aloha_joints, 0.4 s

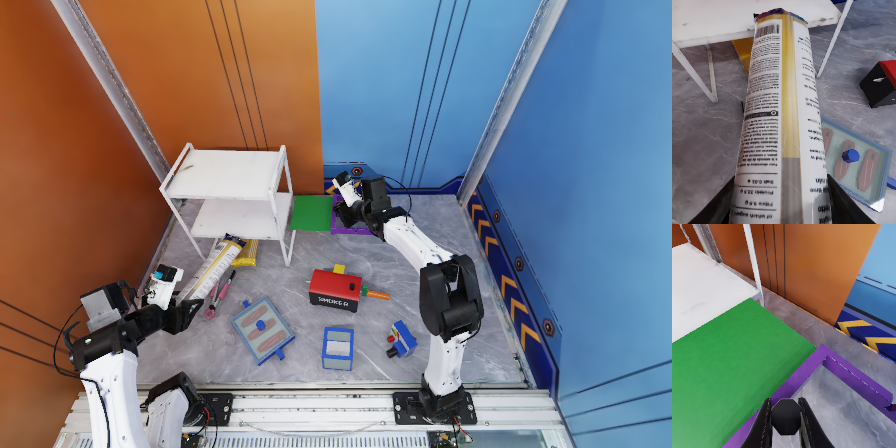R joints 19 109 89 -12 -21 -11, 503 -72 216, 64 58 -51, 67 -75 -1, 18. L joints 31 40 42 -56 41 38, 210 304 196, 72 -32 -61, -37 -93 5, 58. Camera -125 -63 879, 64 0 -76, -1 -100 -1
[0.542, 0.702, 0.733, -0.975, 0.710, 0.663, 0.60, 0.333, 1.910, 1.554, -0.218, -0.360, -0.193, 0.18]

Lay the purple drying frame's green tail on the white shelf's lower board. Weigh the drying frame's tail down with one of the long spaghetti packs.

[0.219, 0.748, 0.797, -0.789, 0.395, 0.339, 0.18, 0.333, 1.910, 1.554, -0.218, -0.360, -0.193, 0.00]
